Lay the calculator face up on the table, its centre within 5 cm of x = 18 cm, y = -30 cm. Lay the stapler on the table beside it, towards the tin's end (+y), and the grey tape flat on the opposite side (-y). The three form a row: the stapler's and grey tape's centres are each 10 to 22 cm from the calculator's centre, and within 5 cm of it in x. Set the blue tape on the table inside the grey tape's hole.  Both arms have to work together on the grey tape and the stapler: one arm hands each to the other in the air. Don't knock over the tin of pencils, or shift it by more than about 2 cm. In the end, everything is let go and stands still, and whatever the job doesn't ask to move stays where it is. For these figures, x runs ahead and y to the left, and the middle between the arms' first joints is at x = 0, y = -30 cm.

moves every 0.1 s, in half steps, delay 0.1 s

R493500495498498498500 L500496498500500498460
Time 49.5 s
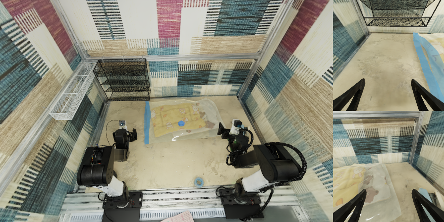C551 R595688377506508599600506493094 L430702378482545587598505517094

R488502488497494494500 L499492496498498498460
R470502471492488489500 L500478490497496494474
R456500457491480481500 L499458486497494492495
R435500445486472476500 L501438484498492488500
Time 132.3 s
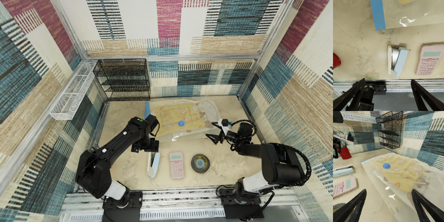C551 R563688368417517553554502584093 L470691335499600496600500497093

L500494502
L500496500
hold
hold
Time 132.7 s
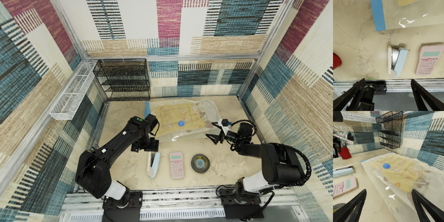C551 R563688367417517553554502584093 L470690336500600497600500497093

hold
hold
hold
hold
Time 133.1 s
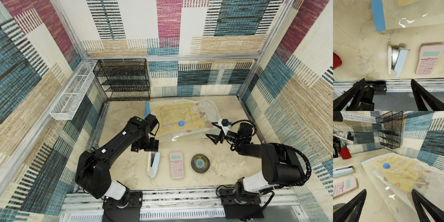C551 R563688367417517553554502584093 L470690336500600497600500497093

hold
hold
hold
hold
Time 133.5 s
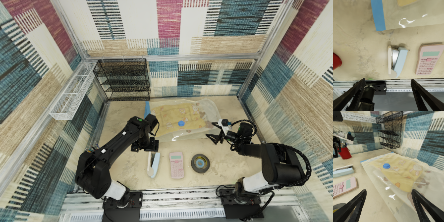C551 R563688367417517553554502584093 L470690336500600497600500497093

hold
hold
hold
hold
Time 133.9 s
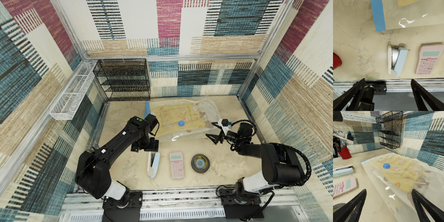C551 R563688367417517553554502584093 L470690336500600497600500497093

done
